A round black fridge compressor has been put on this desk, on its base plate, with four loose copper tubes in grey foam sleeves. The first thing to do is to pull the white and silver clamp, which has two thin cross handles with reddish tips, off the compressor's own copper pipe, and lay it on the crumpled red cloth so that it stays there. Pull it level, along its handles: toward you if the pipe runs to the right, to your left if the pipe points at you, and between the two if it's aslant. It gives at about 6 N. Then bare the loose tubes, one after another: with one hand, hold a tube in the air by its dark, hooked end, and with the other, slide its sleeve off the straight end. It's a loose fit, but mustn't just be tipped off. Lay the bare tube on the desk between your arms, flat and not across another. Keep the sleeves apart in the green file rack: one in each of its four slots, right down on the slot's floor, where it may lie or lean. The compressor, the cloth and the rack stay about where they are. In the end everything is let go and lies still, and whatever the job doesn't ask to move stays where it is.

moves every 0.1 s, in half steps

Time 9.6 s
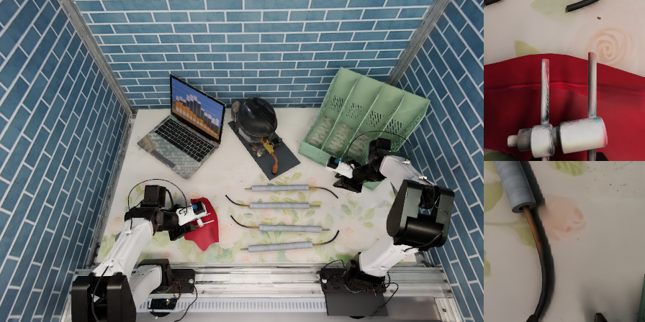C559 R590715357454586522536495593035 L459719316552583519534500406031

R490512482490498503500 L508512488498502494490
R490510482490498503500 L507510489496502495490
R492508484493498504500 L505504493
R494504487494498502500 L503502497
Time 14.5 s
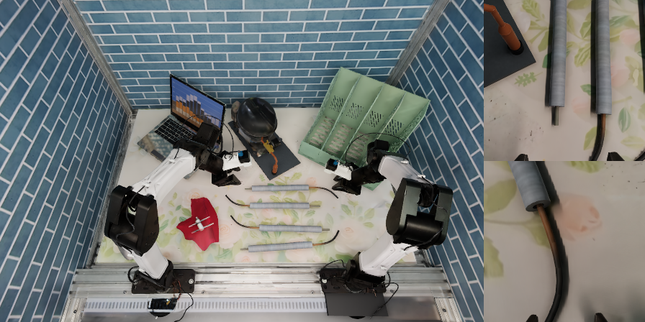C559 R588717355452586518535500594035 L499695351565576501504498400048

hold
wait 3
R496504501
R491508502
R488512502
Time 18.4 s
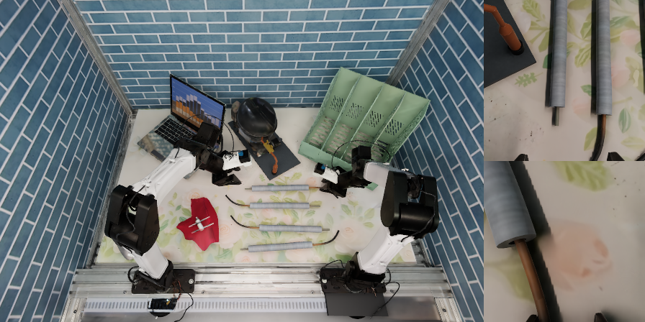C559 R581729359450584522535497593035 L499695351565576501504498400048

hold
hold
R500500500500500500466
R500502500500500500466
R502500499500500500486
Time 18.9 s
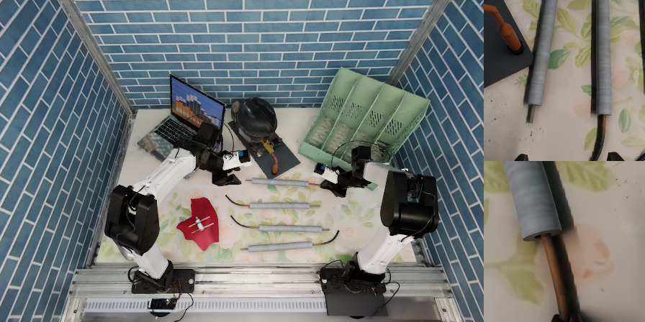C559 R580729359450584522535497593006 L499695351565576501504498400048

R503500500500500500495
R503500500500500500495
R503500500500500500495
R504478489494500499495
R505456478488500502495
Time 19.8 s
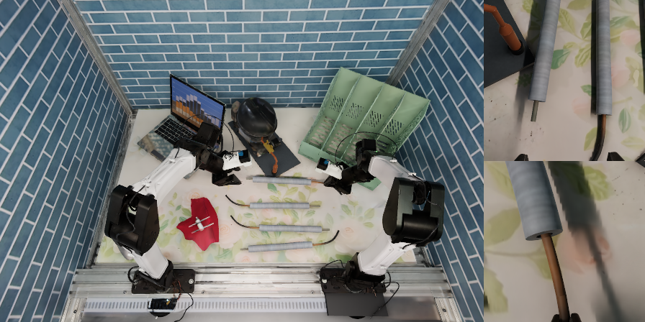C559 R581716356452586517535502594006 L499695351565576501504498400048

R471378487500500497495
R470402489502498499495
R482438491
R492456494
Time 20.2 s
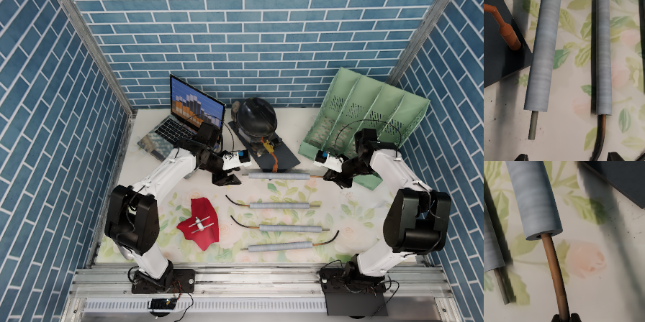C559 R577705355453587516533501594006 L499695351565576501504498400048

R496466495
R496466501507502502495
R495466504507502502495
R497466505508502504495
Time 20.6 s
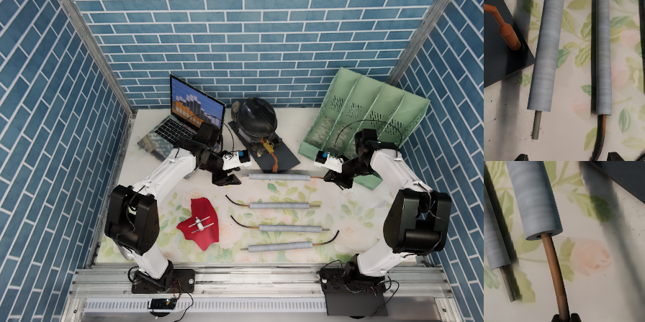C559 R577704354453587514534503594006 L499695351565576501504498400048

R495468507508502504495
R497478505507502502495
R495490504
R496498501
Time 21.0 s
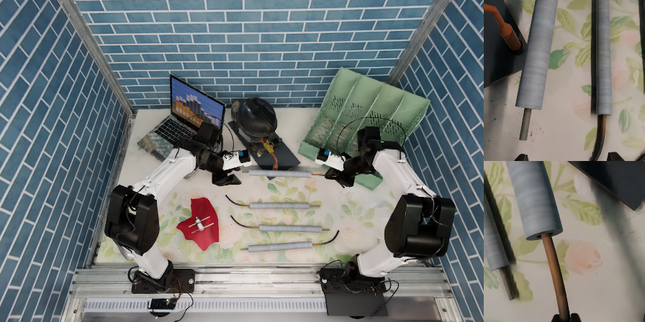C559 R577701355454587518535499594006 L499695351565576501504498400048

R496500501
R496500501
R496500501
hold
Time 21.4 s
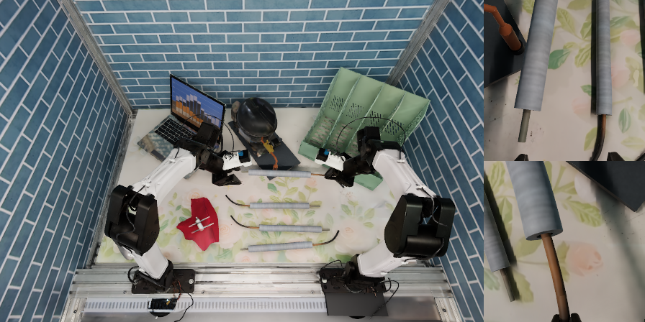C559 R577701355453587518535500594006 L499695351565576501504498400048

hold
hold
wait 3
L517516512503506500500
L534530526504512499500
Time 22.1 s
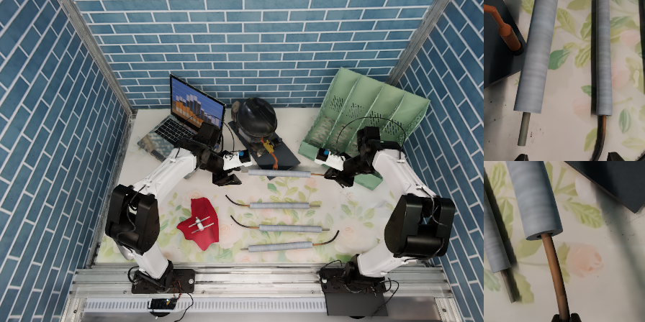C559 R577701355453586518535500594006 L500696351565576500503497400048

L556554542504518499500
L568568550503520497500
L569556542503516497500
L563536529503510497500
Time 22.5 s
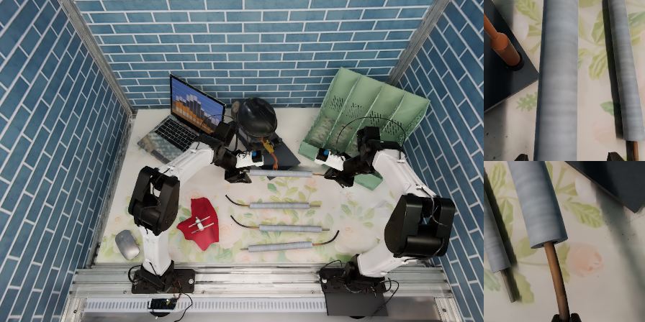C559 R577701355453586518535500594006 L510708357563577493495495400048

L554510512505508496494
L549496506505504496494
L531496506503500497460
L515502506500498500460
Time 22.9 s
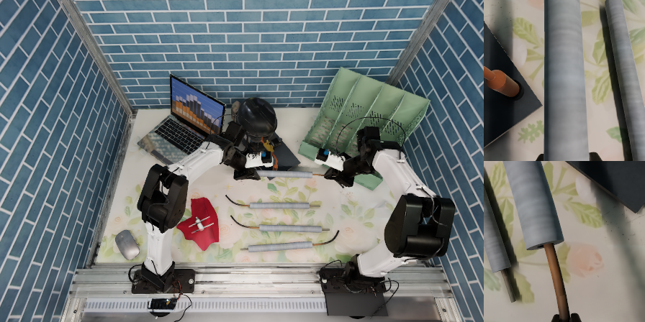C559 R576701355453586517535500594006 L517707358565576493491498400021

L502506506500496500477
L499508506498496501482
L498506504498498501482
L498506504498498501482
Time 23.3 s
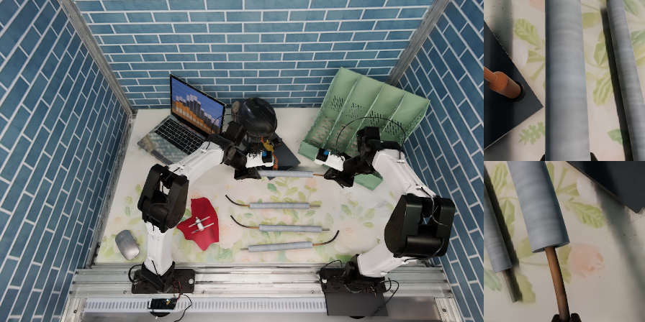C559 R576701355453586517535500594006 L517707358565576493491498400019

L471506503500502500490
L446506501500504500490
L415506498
L390506495
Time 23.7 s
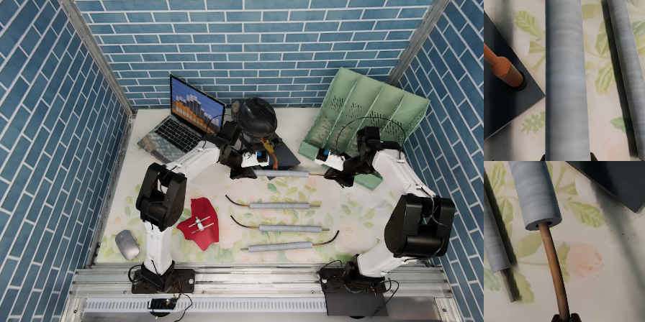C559 R577701355453586518535500594006 L512709359566575492490498401018

L378500494
L377494493503504503490
L382492489503506503490
L385490486503508503490
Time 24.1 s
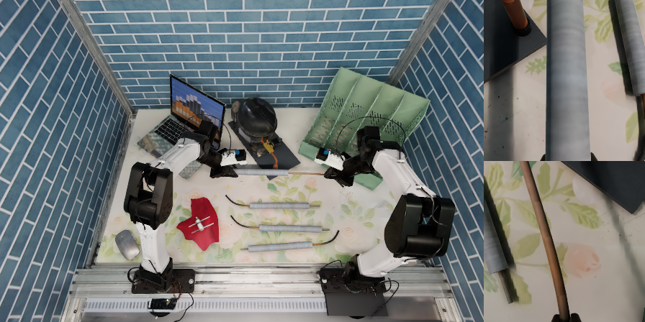C559 R577701355453586519535499594006 L494710361565575492491497400018

L386490485501508502490
R500502497 L388488484501508502490
R502502496 L389488483500508500490
R502502496 L392486483500508500490
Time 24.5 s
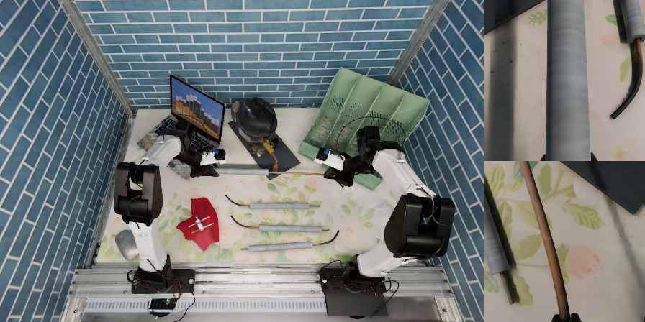C559 R576701355452586518535500594006 L476710362565576493492498400018

L394486484500508500490
L396488485499508498490
R504504499 L398494486496508498490
R504504499 L398498486493506498490
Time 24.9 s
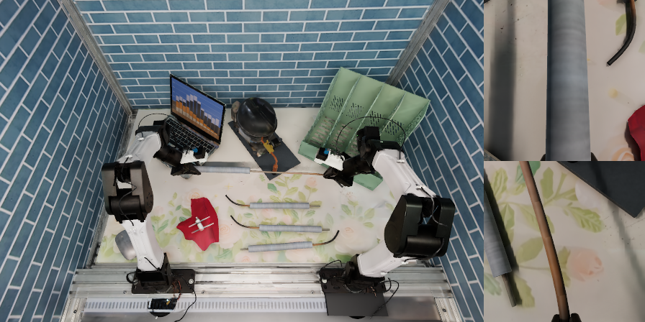C559 R576700355451585518535500594006 L459709364565576494492500400018

R504504499 L412498487493504498490
R504504499 L424496487493502498490
R497526513505498496495 L465486482493502498490
R486544527510496497495 L496478477493504498490
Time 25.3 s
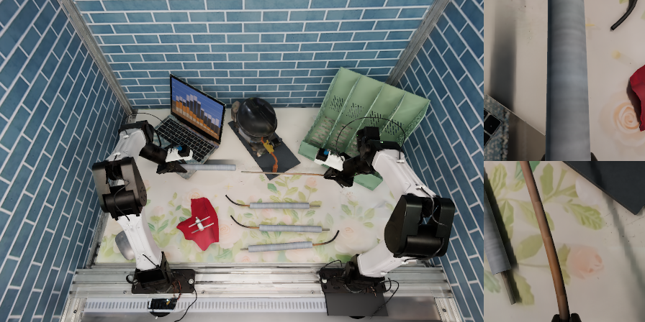C559 R576702355452586518535500594006 L448708366565576496493501400018

R470582530512494498495 L526468468490506498490
R459606532510492500495 L540458467490506498490
R465614524508494501495 L557446466493506498490
R479608522507498502495 L567436465494506499490
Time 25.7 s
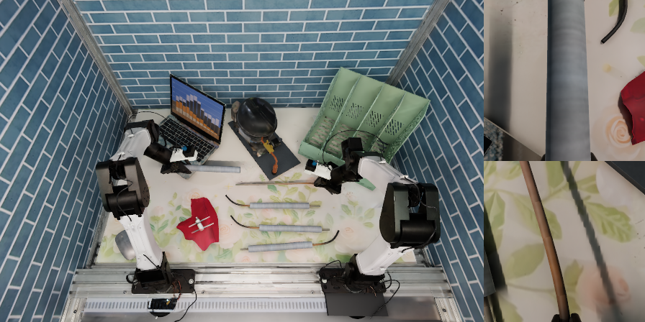C559 R571719355452587514529501596006 L454707364565576492489498401018

R492582515506502501495 L574432464497504500490
R495562509501504502495 L579436461497504500490
R495532509 L579444458496502498490
R498518510 L581454456493502498490
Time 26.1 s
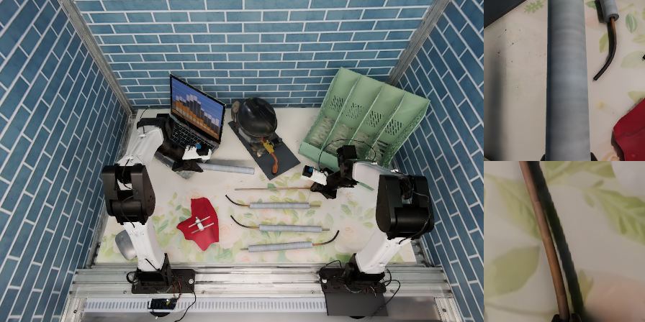C559 R570728355450586514528501596006 L467699361563577490484500401018

R501512507500504497519 L581460456493502498490
R501512504500504497519 L581462459493502498490
R500512503500504497515 L581462459495502497490
R500510503 L579460461496502498490
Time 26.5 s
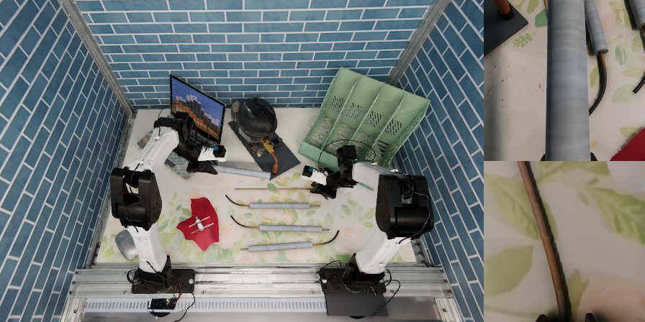C559 R570728355451586515529500596024 L480696357562577486480498402018

R499484486492502499500 L579458461496502498490
R500454472484500500500 L577458462497502497490
R503406469484498500500 L578454466499502498490
R507360474490498500500 L577450470500502497490
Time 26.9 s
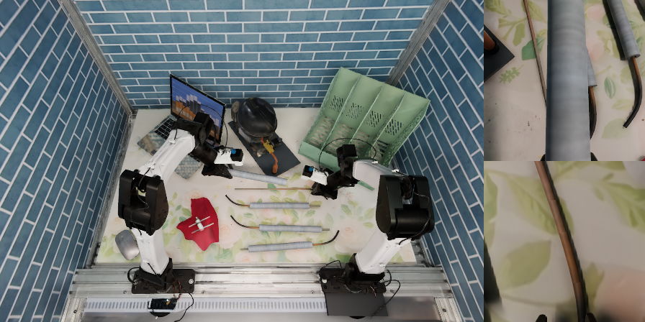C559 R570724353452587509530506595024 L494693351561577481476495403018

R509326482 L572448474503502497490
R511318478 L566454474503502497490
R509326470494498502506 L556460477502502499490
R508332462491500502506 L547464482502502499490
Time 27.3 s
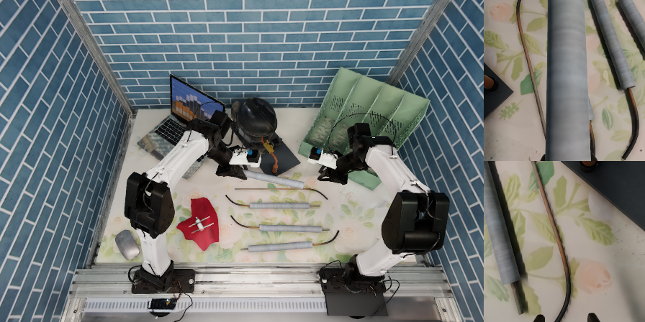C559 R571697355452587512529503596028 L506688348561577480472497404018

R492344444493502501510 L535470486502502499490
R477352428498504501507 L525482487500502500490
R455390402500504500512 L512494490
R437424389503502500509 L503498495
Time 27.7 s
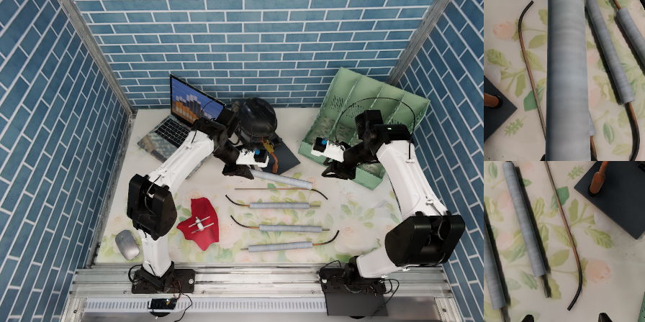C559 R568678349452586514530501595040 L510685346562576480471499404018

R443456397503500500508
R457478414500498500500
R482488453 L497500497
R493494479 L496500495
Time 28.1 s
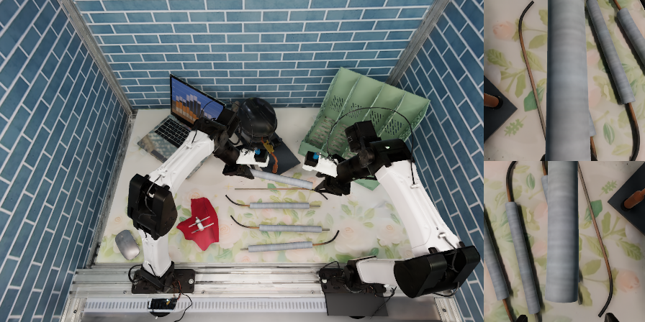C559 R559673335451586513526501596047 L511685347562576480471499404018

R502494490 L496500495
R504494492 L497500497
R502492493 L497500497
R502492493
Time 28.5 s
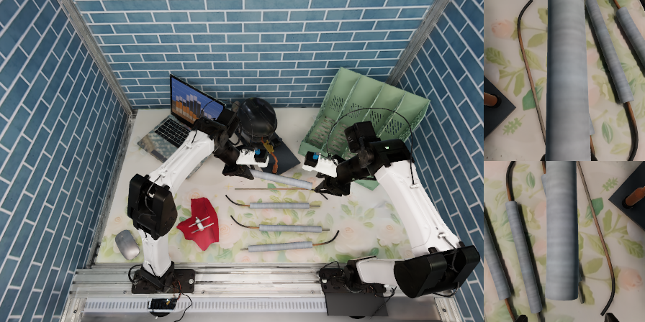C559 R559674335452587513528501596047 L510685346561576480471498404018

R502490493
R501492494
R502496496
hold
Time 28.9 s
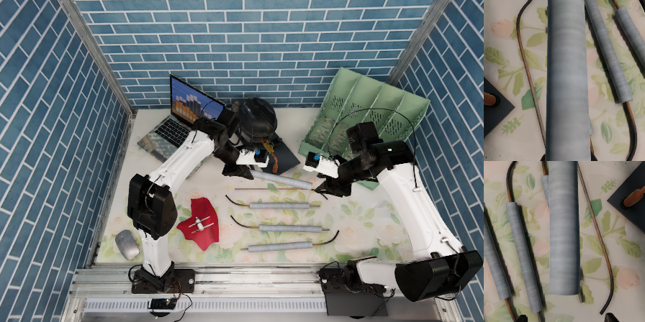C559 R559672334451586514528500596047 L510685346561577480471497404018

hold
hold
R486520514502504499500
R470540530505508496500
R450556531505508496500
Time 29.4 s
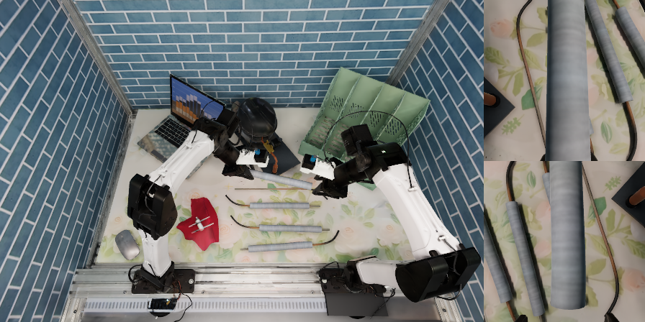C559 R558675334452587513528501596047 L510685346561577480471497404018

R438556535505506496500
R440536531503504497495
R446520529502500499495
R466508525503502500460
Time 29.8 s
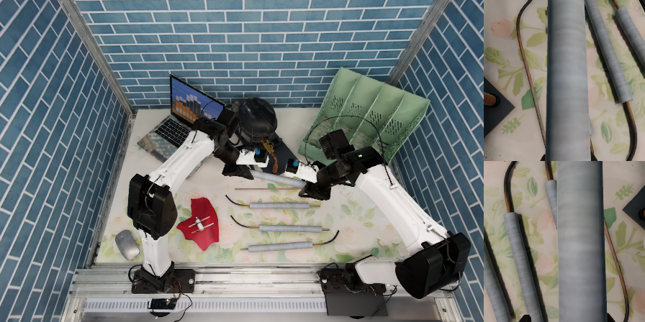C559 R549683335454588511527502596043 L510685346561577480471497404018

R482500522506502501460
R488494517504502502477 L501498504
R487494516504502502483 L502498506
R487494516504502502483 L502498506
R487494516504502502483 L502498506
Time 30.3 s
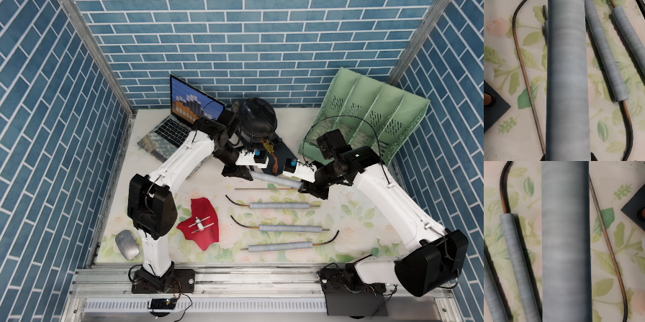C559 R548684336456589512528501596018 L510685345560577478471496405018

R489494515 L502498506502498499525
R489494512 L503498503502498499525
R490494510 L503498500502500499520
R498496504 L502498496
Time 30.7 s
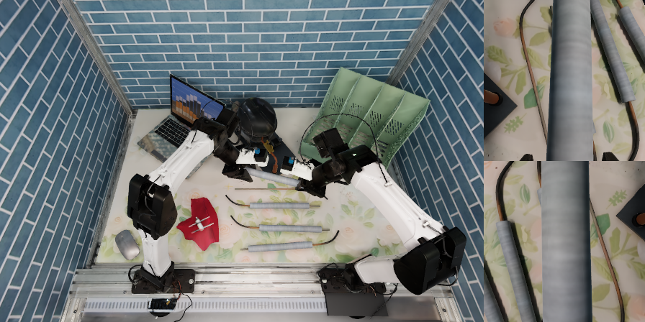C559 R546683337455588513529500596018 L510685347561577481472498404042

R503498500 L499500493
R504500499 L498500491
R532498492500500500490 L485496492
R558498486500504500490 L474494493498506501500
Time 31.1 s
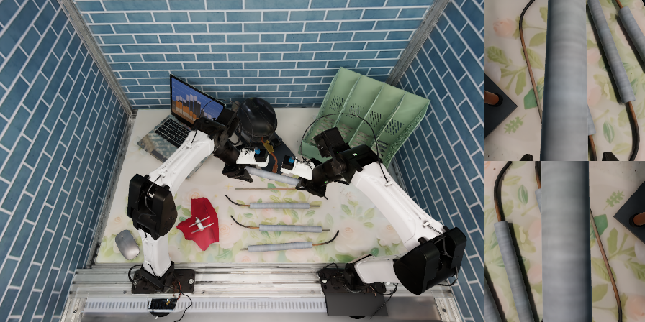C559 R548683338455588514530500595018 L510685347561577480471498404042

R565496509501538502490 L456488500
R557496531501570502490 L443484506500504503500
R540498561503598500490 L425506507500502510500
R536504587503620497490 L418530498499502521500
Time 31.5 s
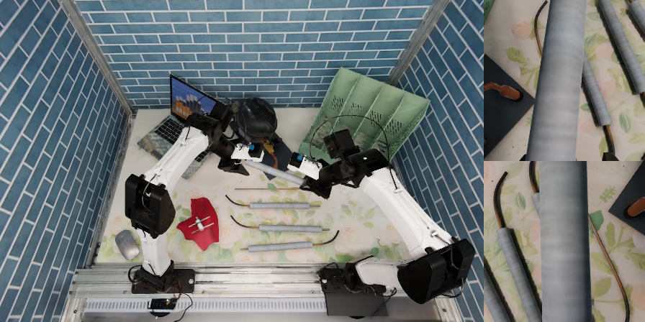C559 R548681337452586518542505590018 L507682352564576487470509405042

R547512609505638493490 L424566477496502532500
R563514630510654487490 L430590459495502541500
R581520651516668484490 L433604438490504547500
R597516677525684480490 L432602421485506551500
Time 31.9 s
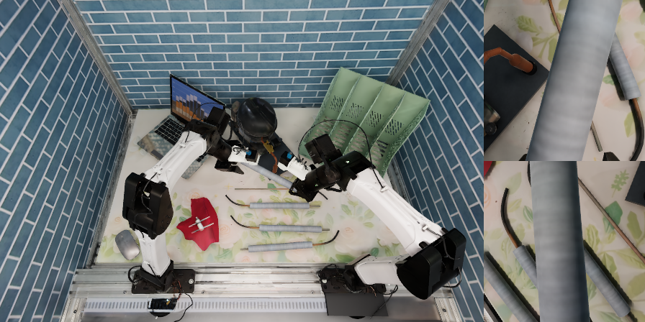C559 R541686334456589514562518577018 L503693359557582498470519407043

R615514695534700475490 L434600404481508552494
R629514712541716468490 L432602387475508554494
R637516732546734462490 L430600371467510554494
R644520749548756455490 L425602359459510554500
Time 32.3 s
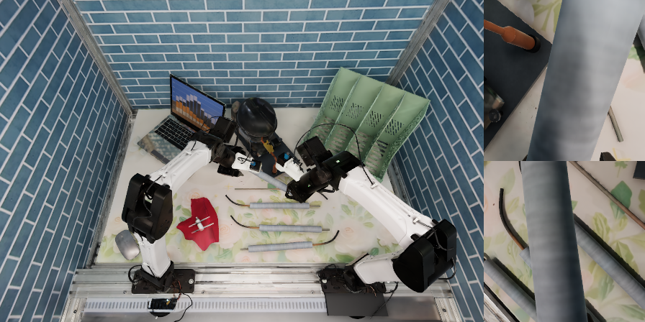C559 R540690332460591509571524566020 L502702361548587511467529410039

R642526769550772451490 L420604350451508554500
R640532789552790447490 L414606343447508555500
R634532802553792445490 L411598340441506551500
R627534816555792444490 L412590337440506550500
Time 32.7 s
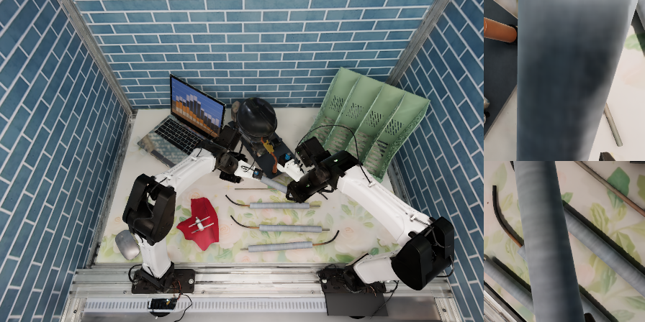C559 R541691332463593507575525561022 L502709360542590515464531412038

R627530816557788443490 L413576341437506547500
R627530816558786442490 L414568346436506545500
R625528817560786440490 L412564347436506542500
R625530817560786440490 L414564346435504541500
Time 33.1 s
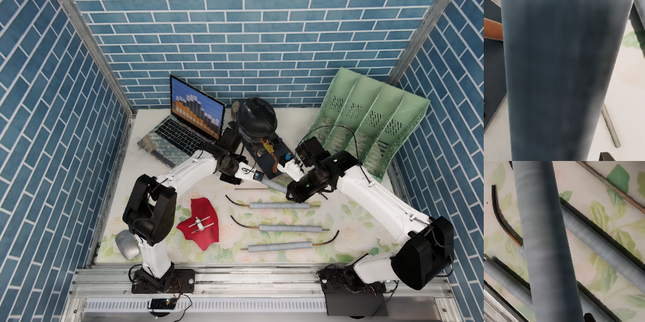C559 R541691331463593507576526560022 L502710359540590516464531412038

R625530817560786440490 L414564346435504541500
R625530817560784440490 L414564346434504542500
R625528817560784440490 L412562347434504542500
R625530817560784440490 L412562347434504542500
R606526773551738452490 L415562350435504541500
R588522728543692464490 L417560353437504540500
R571518686534646475490 L422556362440504537500
R552514641525600487490 L426554369444504536500
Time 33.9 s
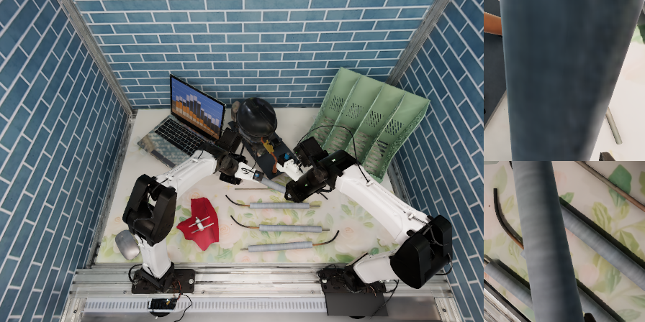C559 R540691332463593507577527558022 L501710360539591517464532412038

R546510602520556496490 L441544385450504528500
R548502561520512502490 L464534394456508516500
R547498544521490503490 L484520425468508508513
R534492526521472506490 L499508454482506500513
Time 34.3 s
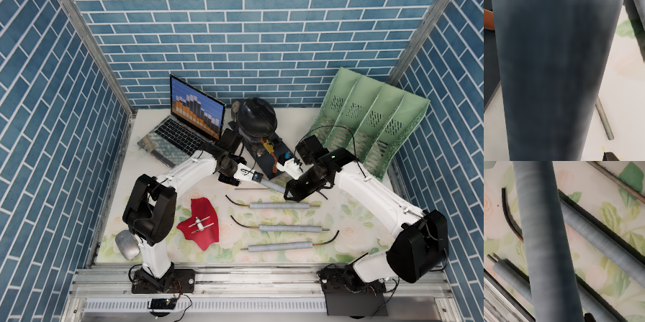C559 R540693332457590501574534558022 L500711359536592515464529411046

R519490513518468506490 L505500481492504496527
R510492497512466505490 L514492504502502493520
R509494495510476502481 L512492505503502495511
R505494493506484501482 L511494507503502495500
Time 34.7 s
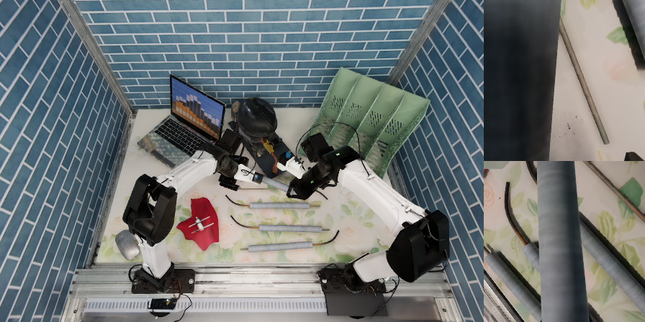C559 R541692334455589501565532568019 L501711358537592513463528411069

R517490483503490500483 L499494511503502495500
R531484474500494500490 L490494516
R543480464 L480494519
R551476455 L472496523
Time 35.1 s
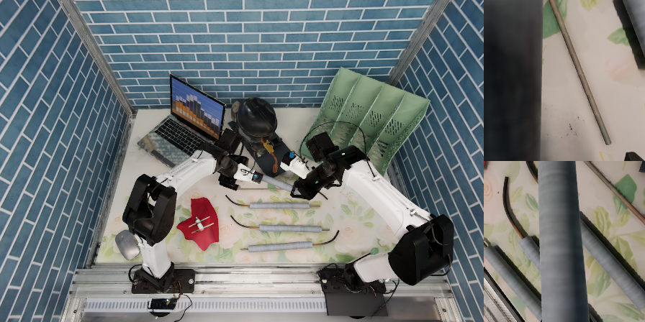C559 R545690333455589503564531570018 L500711358539591513463528412070

R552478447498494501490 L466496525
R554486443494494499490 L467496522
R549490444493494501490 L470496520
R545492445492492499490 L471498519
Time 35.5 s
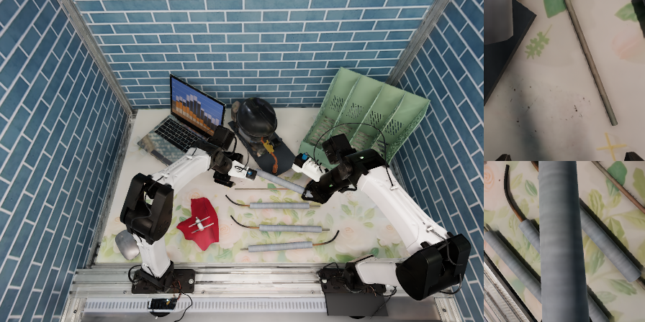C559 R552686329454589504564530570018 L496710362539591514464530412070

R530498455493492501490 L479498512
R515504462493492501490 L488500507
R507508468493494501490 L493502504
R507508474493496501490 L494502502
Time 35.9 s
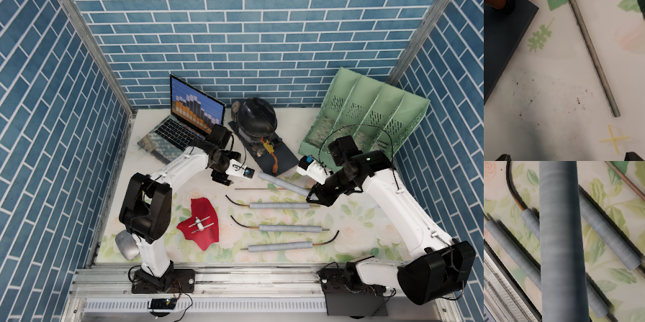C559 R555685327455589503563530571018 L494710362540591515463530412070

R504506476494496499490 L494502502
R505504478496496501490 L494502502
R505504481 L494502502
R503502487 L495502504
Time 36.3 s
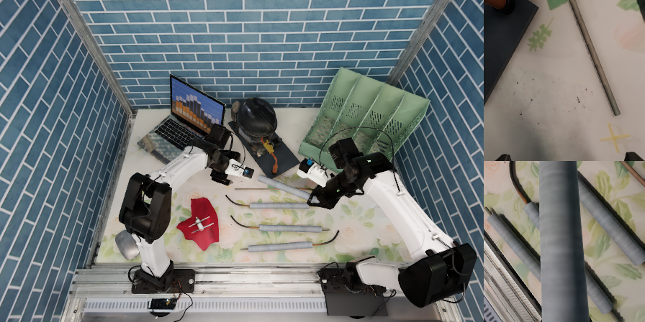C559 R555686324454589501562531572018 L494710363540590514463530412070

R501500494 L497502503
hold
L499506498
L499506498
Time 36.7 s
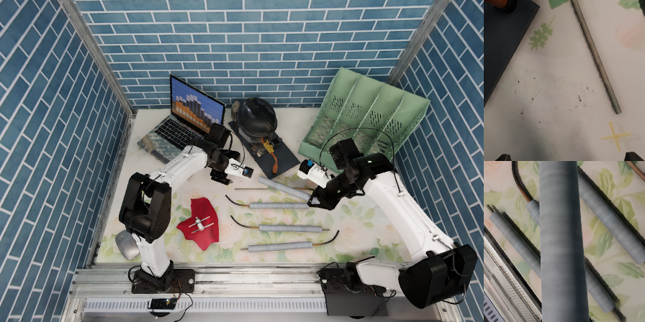C559 R555686323454589500562532572018 L494710363540590514463530412070

L499504498
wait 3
R504498515510516497490
R509496526521532493490
R516490531536550491490
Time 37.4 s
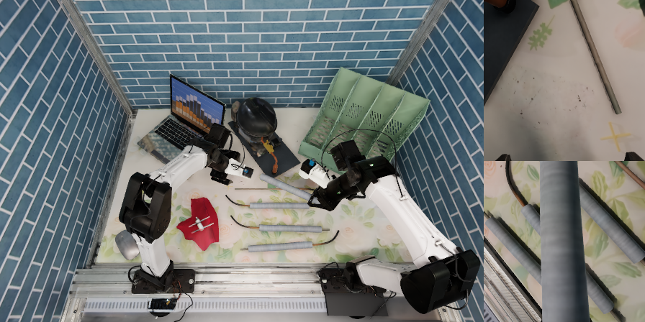C559 R556686324455589507567529568018 L494710363540590514463530412070

R522484536547560487490
R523478538554568487490
R529474544555572488490
R527476555553578492490 L497508484494500505500
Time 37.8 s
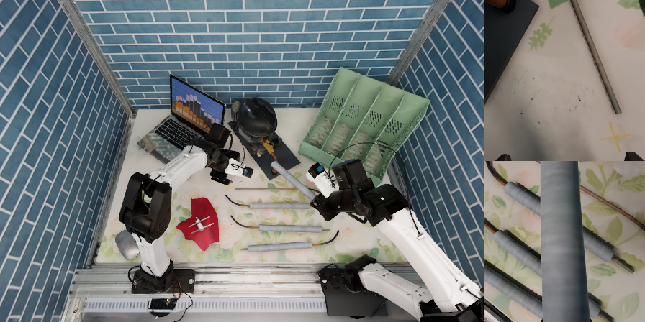C559 R558684323464587533581512557018 L494710363540590514463530412070

R531474565552584493490 L493512470488500507500
R528480591541592497490 L492518452483500511490
R529480611533598499490 L490522441479500515490
R530486634525604502490 L490524428476500518485
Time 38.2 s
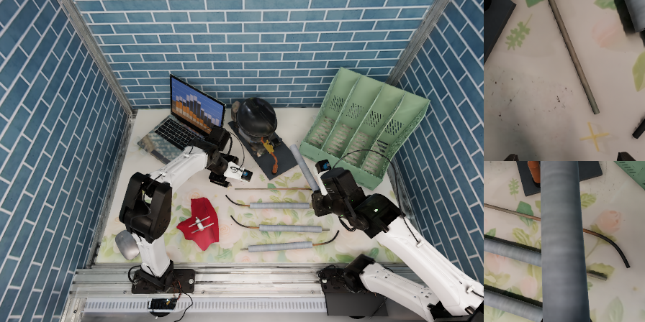C559 R561684331487581557598501521018 L492712358537593507462522410058

R525486643523606502490 L492522418473500520490
R512488656527604504490 L494522417474500522487
R506492661529602504490 L491520420475500520492
R499504659527592501490 L488518429478498518490
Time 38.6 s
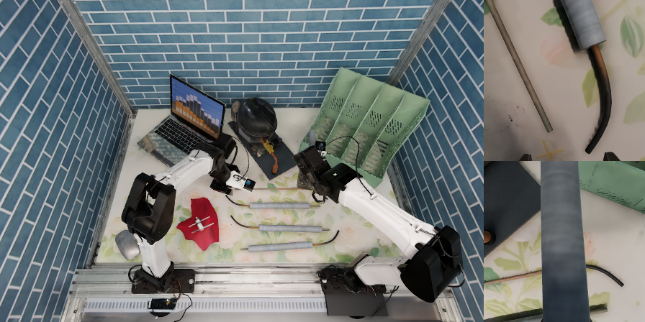C559 R560690351516582555597497477018 L492715347530595495459508409042

R493520651523582499490 L489514436481498518494
R490520623519562497490 L490508451486500514494
R492514597517546496490 L495504460490500510500
R504498559516530494490 L494504471495500509500
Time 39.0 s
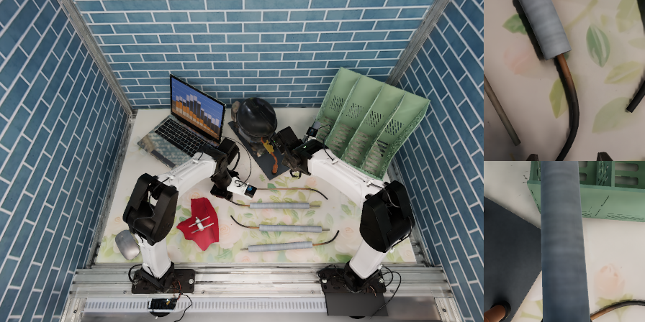C559 R555697368529581550588498452018 L492717342526596488459500409035

R511486535515520493490 L495502478496500508500
R515484518512514493490 L496496485498500507500
R514484517511512491490 L497496487499500506500
R512484518511510491490 L495496488499500506500
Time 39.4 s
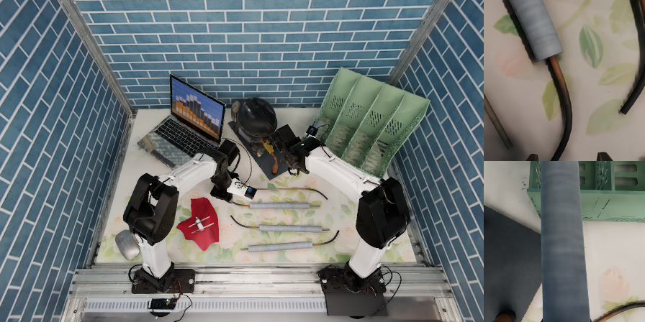C559 R555697370531581550586499448018 L491718341525596487459499409035

R512484518511510491490 L497496490
R511490517509508492490 L497496490
R510496510506504492490 L496496493
R508498506503502495490 L497494497
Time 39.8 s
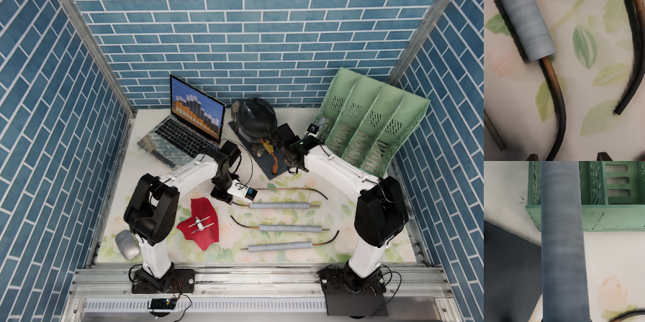C559 R556695371535578552584499446018 L491718339523596487459497409035

R504498505 L499494498
L500492500
L501494502
hold
